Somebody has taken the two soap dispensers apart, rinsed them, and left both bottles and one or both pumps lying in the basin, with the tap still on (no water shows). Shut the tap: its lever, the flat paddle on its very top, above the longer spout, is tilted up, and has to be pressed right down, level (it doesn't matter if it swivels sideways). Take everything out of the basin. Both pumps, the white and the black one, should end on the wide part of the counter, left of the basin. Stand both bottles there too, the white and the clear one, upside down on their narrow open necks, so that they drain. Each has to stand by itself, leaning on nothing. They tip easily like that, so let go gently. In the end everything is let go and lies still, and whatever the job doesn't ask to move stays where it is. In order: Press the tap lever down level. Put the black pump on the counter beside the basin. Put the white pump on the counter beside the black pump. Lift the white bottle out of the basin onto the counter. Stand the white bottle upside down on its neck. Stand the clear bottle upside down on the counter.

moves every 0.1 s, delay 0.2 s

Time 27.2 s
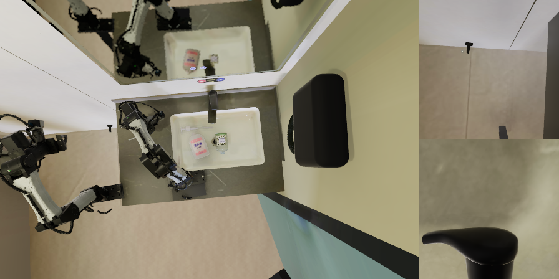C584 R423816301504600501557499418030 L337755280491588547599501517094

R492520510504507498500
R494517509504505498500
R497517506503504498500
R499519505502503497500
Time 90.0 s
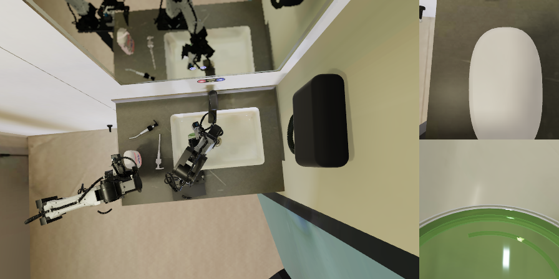C584 R480838286457589514586536536070 L405783249489588547598502519093

R454453536521501509490
R453455535520501510490
R451458536520501510490
R450458540521501510490
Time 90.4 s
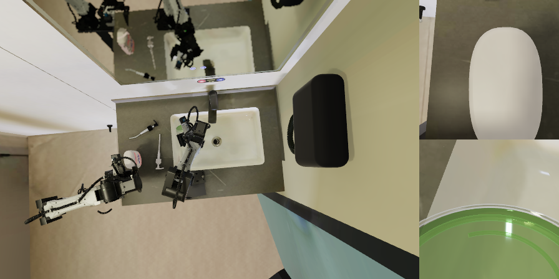C584 R465822295452583530583530548070 L405783249489588547598502519093

R454464540521501509490
R460469539520502509490
R465471538520503508490
R466472538521503507490
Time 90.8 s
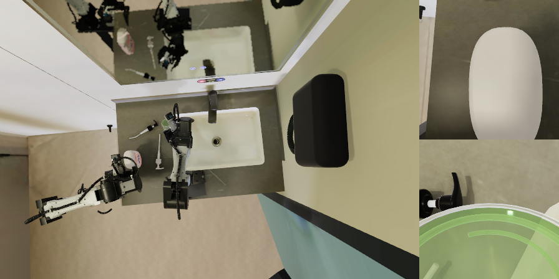C584 R449812301445574539578529556070 L405783249489588547598502519093

R465473538522503505490
R471477535521504504490
R471479536521505504490
R469481537521505505490
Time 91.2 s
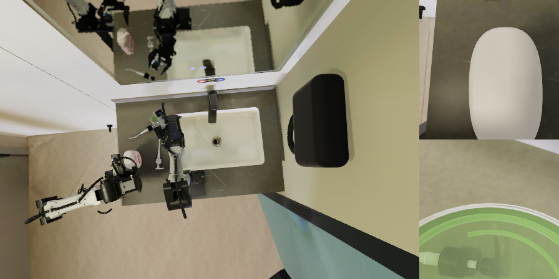C584 R436805307438565545574527562070 L405783249489588547598502519093

R475485533519505504490
R473484533520505505490
R470481535522506506490
R476484531519505506490
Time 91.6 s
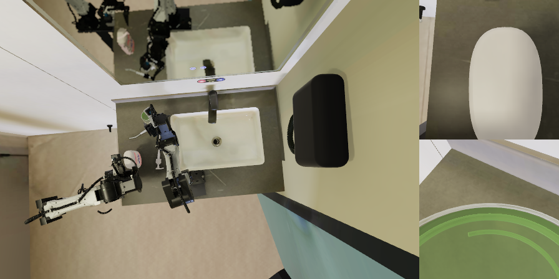C584 R425802311436558550572523566070 L405783249489588547598502519093

R475483531520505507490
R474480532523506508490
R467481532525505508490
R466482530525504508490
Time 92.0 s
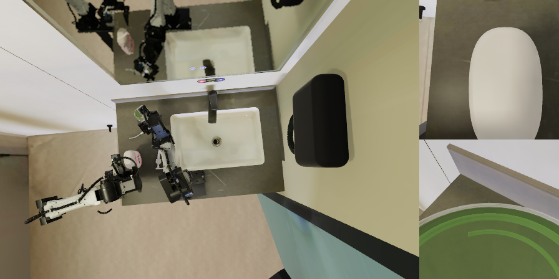C584 R416802315434551554570519568069 L405783249489588547598502519093

R472481530526505509490
R475479530526506511490
R479480528526506511490
R483482525526505511490
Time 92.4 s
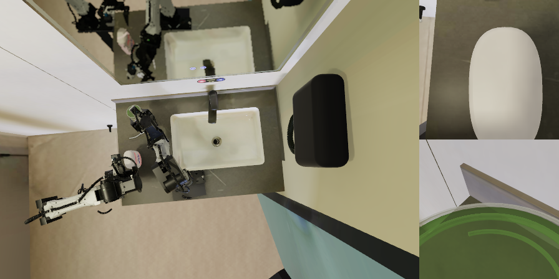C584 R406805318431544558568512572069 L405783249489588547598502519093

R490486522525505511490
R494488518524505511490
R498485514521505509490
R501485510518504508490
